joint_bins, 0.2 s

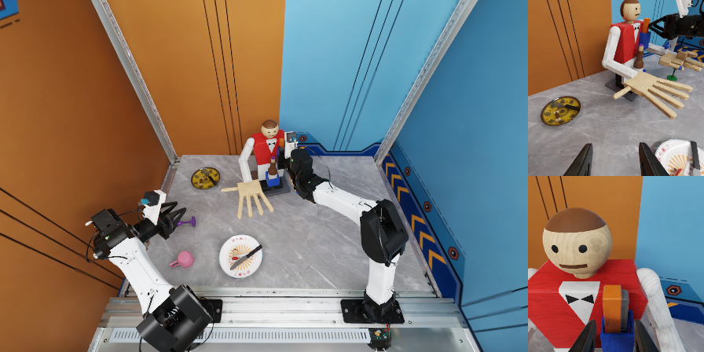R joints 34 111 86 19 21 3, 526 -20 289, 97 23 -11, 23 -97 0, 33. L joints 48 59 55 -60 74 63, 246 337 286, 80 -55 -25, -57 -82 0, 41. Camera -123 55 885, 64 1 -77, 0 -100 -1

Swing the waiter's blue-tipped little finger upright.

129 123 122 129 129 128 88 128 128 128 128 128 128 111
